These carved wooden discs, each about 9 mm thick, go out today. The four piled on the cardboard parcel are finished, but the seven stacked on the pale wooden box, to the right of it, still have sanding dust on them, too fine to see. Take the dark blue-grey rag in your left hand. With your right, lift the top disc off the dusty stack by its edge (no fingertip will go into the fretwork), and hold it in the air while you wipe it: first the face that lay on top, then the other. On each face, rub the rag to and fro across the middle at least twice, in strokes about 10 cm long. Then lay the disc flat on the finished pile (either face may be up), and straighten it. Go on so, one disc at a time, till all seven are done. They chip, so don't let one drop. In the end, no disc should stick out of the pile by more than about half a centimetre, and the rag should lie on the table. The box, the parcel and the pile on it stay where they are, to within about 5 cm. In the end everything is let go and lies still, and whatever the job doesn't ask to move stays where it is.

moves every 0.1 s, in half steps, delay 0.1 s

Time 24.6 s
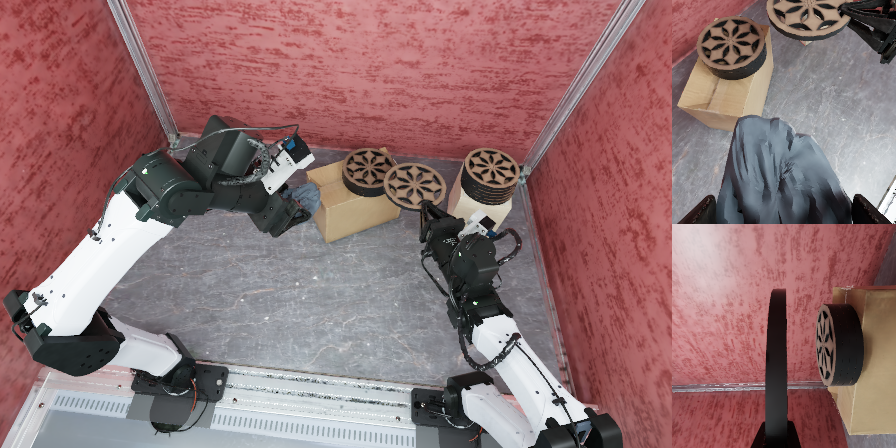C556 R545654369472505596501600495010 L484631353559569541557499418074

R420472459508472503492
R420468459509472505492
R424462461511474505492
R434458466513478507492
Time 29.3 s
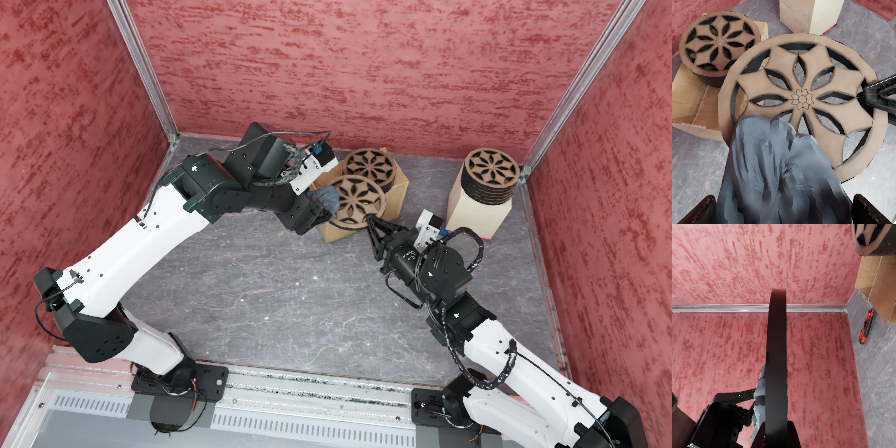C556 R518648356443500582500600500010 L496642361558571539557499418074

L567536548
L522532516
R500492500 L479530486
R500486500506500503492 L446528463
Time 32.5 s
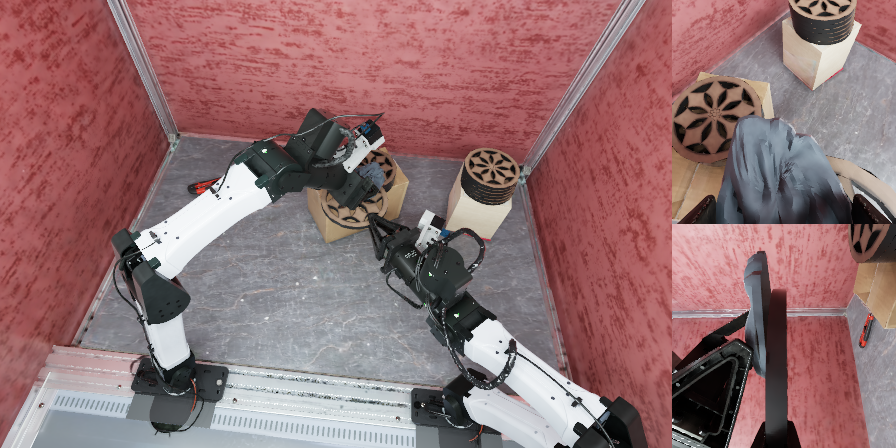C556 R518648356444500583499600499009 L520643379563564545558500418074

R500504500 L473552474489502513490
L437550448487502513490
R507496505504504498492 L422540439489502513490
R515492511506510499492 L420540437489502511490
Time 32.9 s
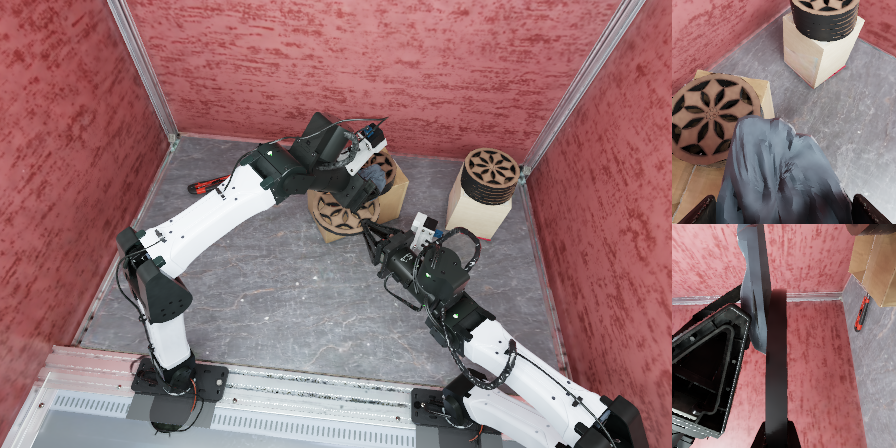C556 R515649354439502579500600497009 L515645374562565545558501419074

R517492512506512499492 L422542439489504511490
R517494512504512500492 L420542441489502511490
R517494512502510502492 L418540444489502513490
R513496509500508502492 L420540443489502515490
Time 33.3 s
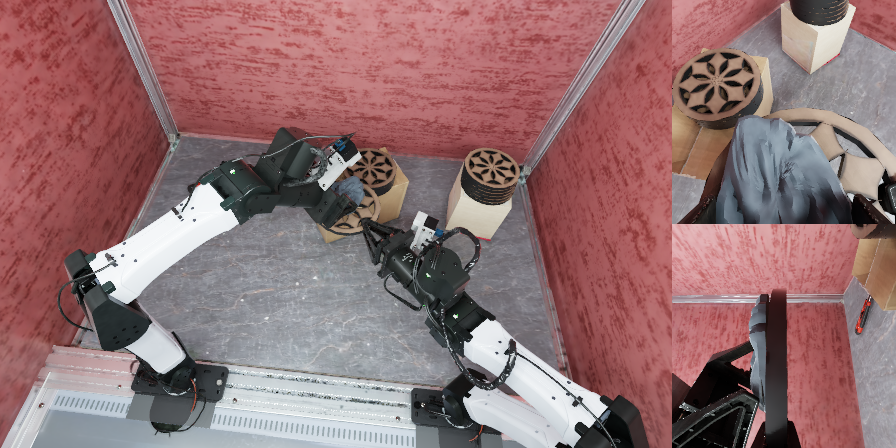C556 R516649355441501581501600500009 L503644365563563545558500419074

R509498505 L425504447487504515490
L427468449488504517490
R496508498 L422442445487504515490
R494518497492496497492 L413424436491506513490
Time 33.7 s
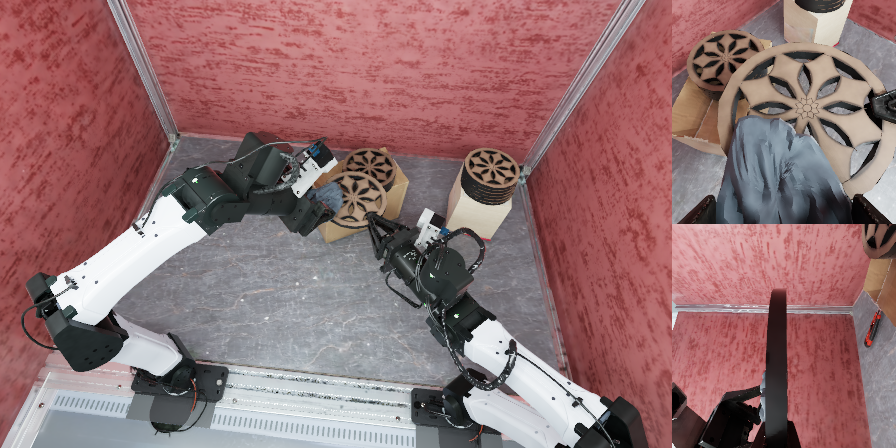C556 R519644356445493583496600505009 L493637359561566544559499419074

R490536499487494491492 L435452448493506511490
R488546501483494488492 L458478462495506509490
R488548501483494488492 L482502478495506509490
R490546501485496487492 L495510490495506507490
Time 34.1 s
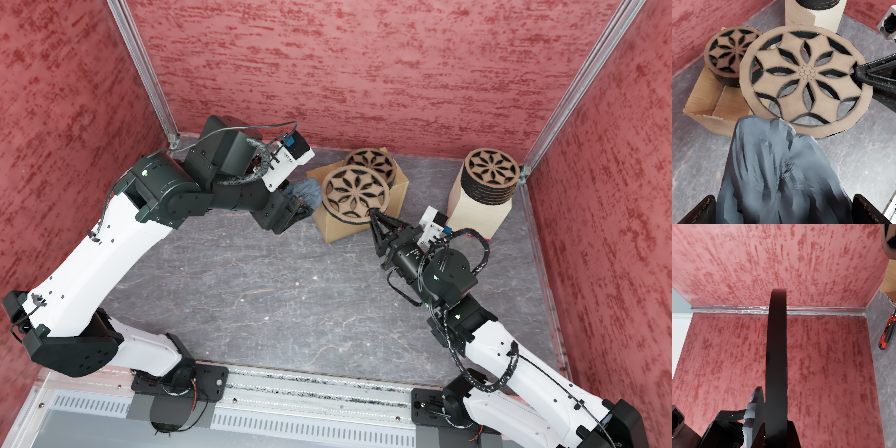C556 R519643356445492583495600506009 L484631353559568543559499419074

R490542501485496489492 L500504496496506504490
R494534501489498491492 L504500498498506502490
R496524498493498495492 L504498500
R498512498 L504500502
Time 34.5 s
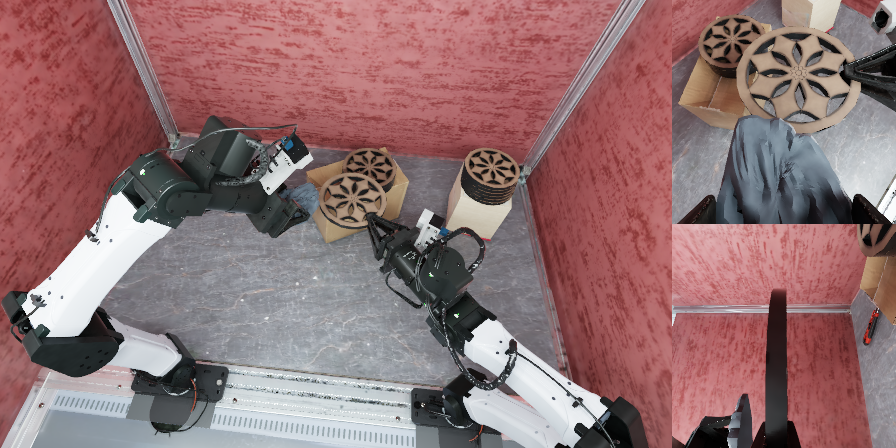C556 R518647356444499583499600500009 L484631352559569541558499418074

R498504498 L504502504
hold
hold
hold
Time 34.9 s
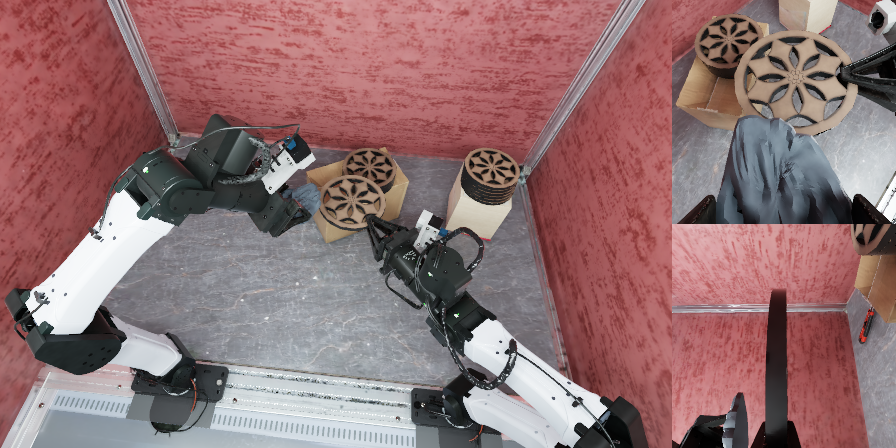C556 R518648356443500582499600500009 L485631353559570540557499418074

hold
R502502500524502461492
R502502500551502425492
R502502500572502393492
R500502500583502378492
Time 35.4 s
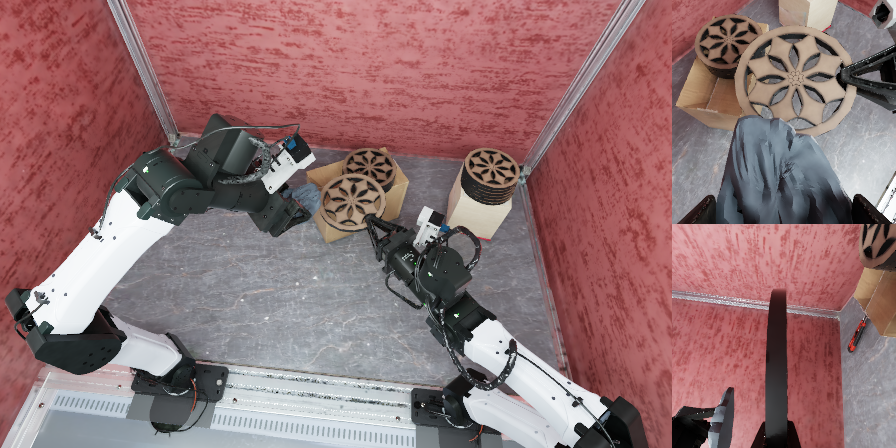C556 R518648356443500582524596516009 L485631353559570540557499418074

R500502500588502369492
R500502500592502367492
R502502500591502365492
R500502500593502362492
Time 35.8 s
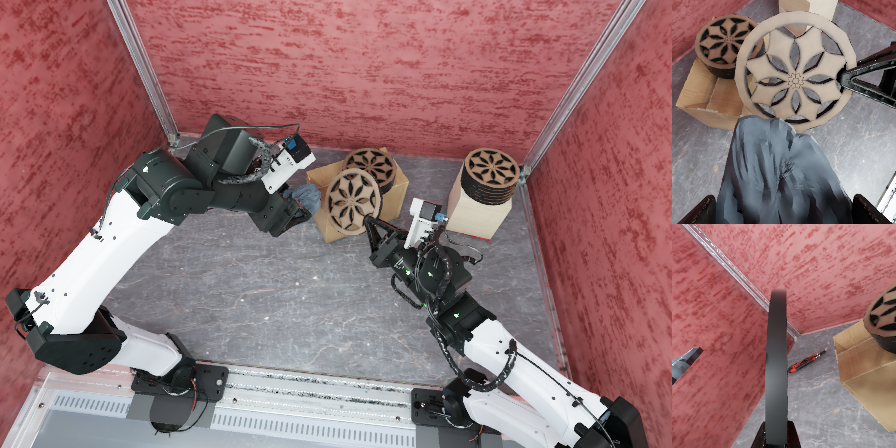C556 R518648356444500583571551549009 L485631353559570540557499418074

R500502500593502362492
R500502498593502362492
R500502500593502362492
R500502498591502363492
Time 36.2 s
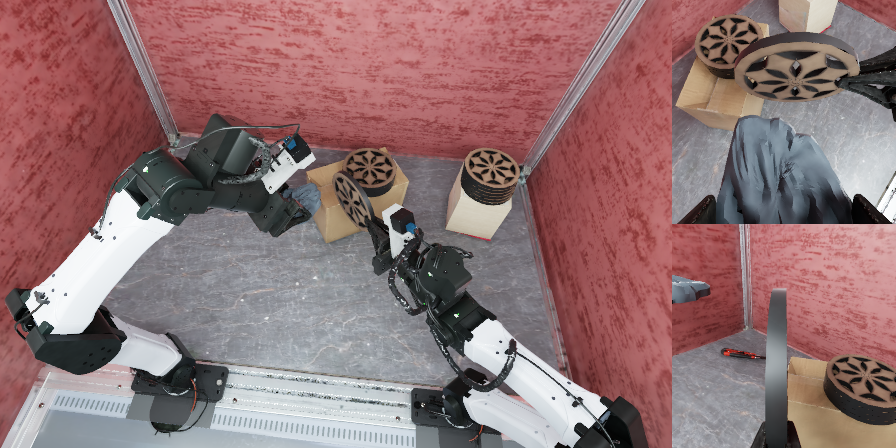C556 R518648356444500583580474555009 L485631353559570540557499418074

R500502500591502365492
R500502500591502365492
R500500500591502365492
R500500500591502365492
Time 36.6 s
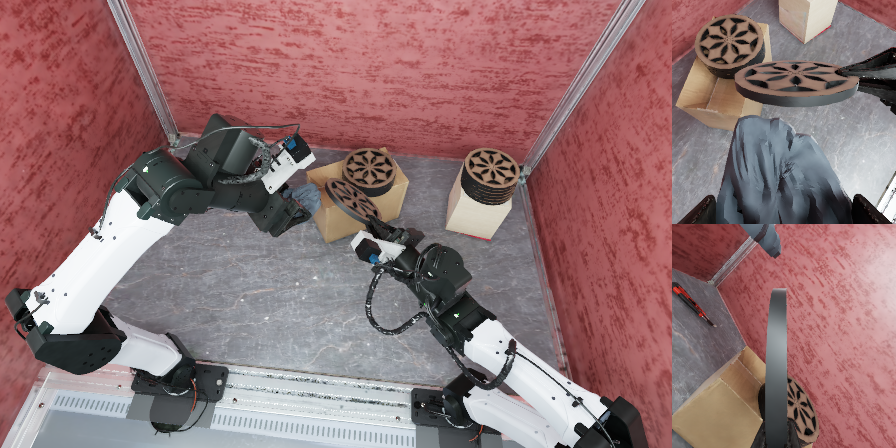C556 R518648356443500582541413528009 L485631353559570540557499418074

R500500500567502401492
R500500500542502440492
R500500500521500470492
R502502500511500485492
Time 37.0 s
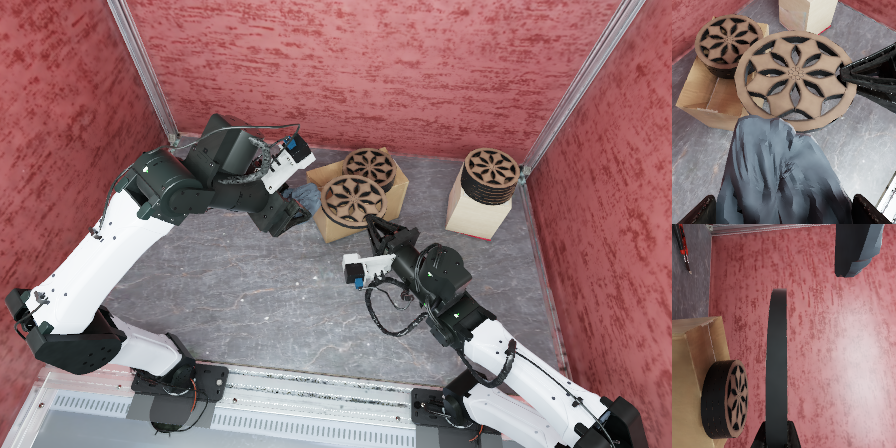C556 R519648356443500582503400502009 L485631353559570540557499418074

R502500500505500493492
hold
hold
hold
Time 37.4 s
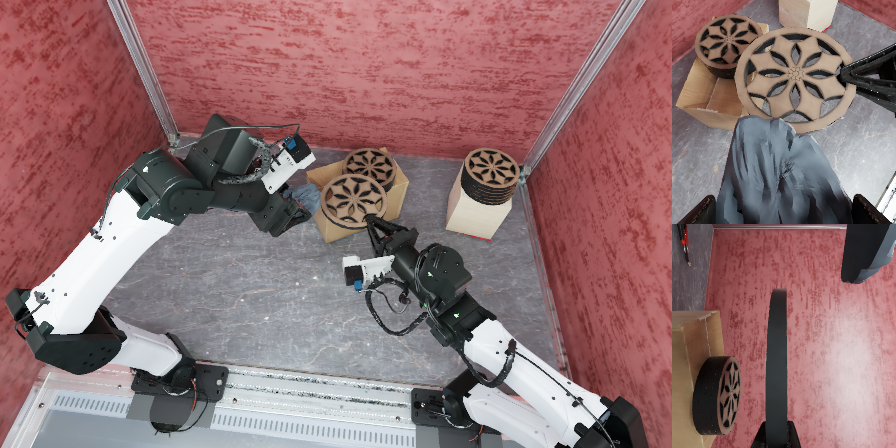C556 R519648356443500582499400499009 L485631353559570540557499418074

L521514514
L541530528
L556542539
L565556546
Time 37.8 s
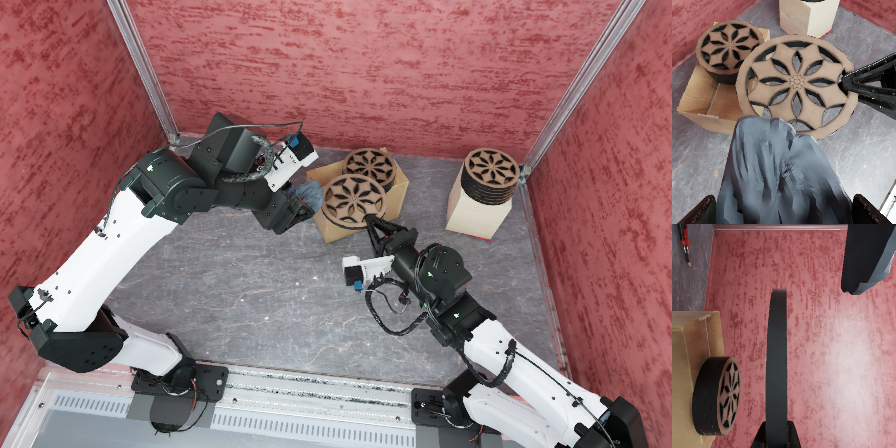C556 R518648356443500582499400499009 L488633356560569541557499418074

L571560545
L570554543
L570554543
L568556544
